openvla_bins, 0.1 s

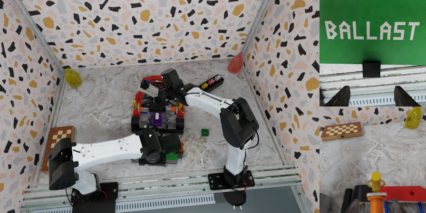R -77 -23 893, -87 24 44, 5 -83 55, 41. L -26 221 799, 1 42 91, 100 3 -2, 56. Camera 910, -2 -54 -84

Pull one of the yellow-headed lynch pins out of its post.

123 129 129 129 128 127 96 128 128 128 128 128 128 152
